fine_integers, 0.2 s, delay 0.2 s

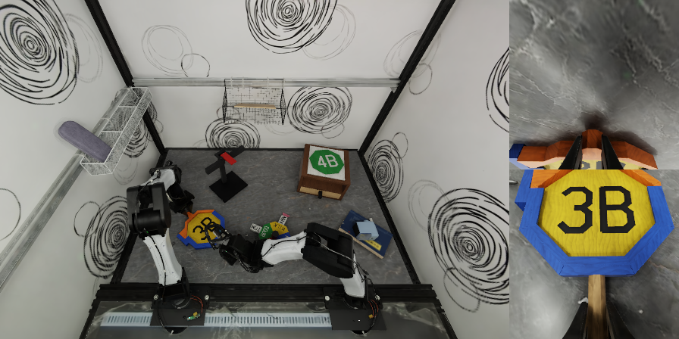R 185 165 15, 44 56 -70, 78 -62 0, 16. L 329 346 26, -13 -16 -98, 78 -62 0, 20. Camera -137 52 894, 64 -1 -77, 0 -100 1
18545,16504,1517,-23597,-11400,-9923,1586,32908,34585,2553,27398,13180,-2856,1993

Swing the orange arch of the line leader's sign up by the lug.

18577,16484,1523,-23612,-11390,-9944,0,30710,32015,7893,28003,13590,-1073,1744
